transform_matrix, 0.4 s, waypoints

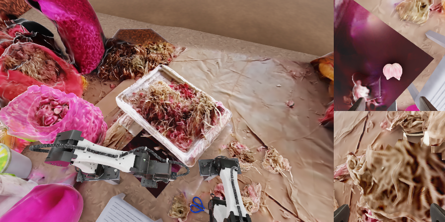R -202 -401 163, -15 -75 -64, -78 49 -39, 93. L -42 25 405, -1 -12 -99, -99 15 0, 62. Camera -174 -36 1244, 50 -1 -86, -4 -100 -1
right matrix: -0.613 -0.775 -0.152 -0.202 -0.440 0.495 -0.750 -0.401 0.656 -0.393 -0.644 0.163; gripper: 0.093
left matrix: -0.154 -0.988 -0.014 -0.042 -0.981 0.155 -0.121 0.025 0.122 -0.005 -0.993 0.405; gripper: 0.062

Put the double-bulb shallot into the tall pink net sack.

right matrix: -0.808 -0.565 -0.165 -0.186 -0.339 0.675 -0.655 -0.375 0.482 -0.473 -0.737 0.179; gripper: 0.094
left matrix: -0.154 -0.988 -0.014 -0.042 -0.981 0.154 -0.120 0.025 0.121 -0.005 -0.993 0.405; gripper: 0.063
